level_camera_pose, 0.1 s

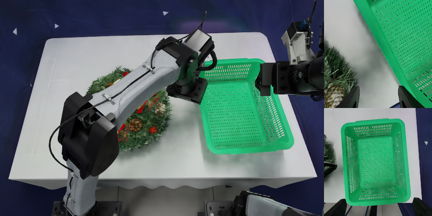R 274 441 283, -2 90 44, 100 2 1, 92. L 88 603 336, 26 96 10, 89 -20 -41, 55. Camera 747, 0 90 44, 100 0 0
R568610321498590544600502501092 L522651334526596510589480459055

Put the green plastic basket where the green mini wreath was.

L529650329524594523597475502054
